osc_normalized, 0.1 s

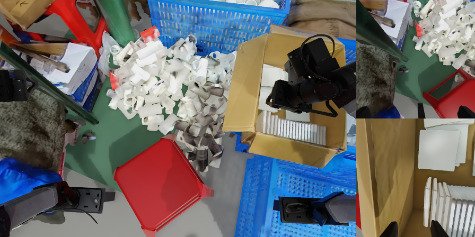R 303 -233 185, 21 16 -96, -13 -97 -19, 36. L 277 447 311, 50 0 -87, 2 -100 1, 92. Camera 46 27 794, 31 3 -95, 4 -100 -2

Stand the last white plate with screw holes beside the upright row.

[0.000, 0.001, -0.008, -0.005, 0.010, -0.001, 0.18, 0.000, 0.000, 0.000, 0.000, 0.000, 0.000, -1.00]
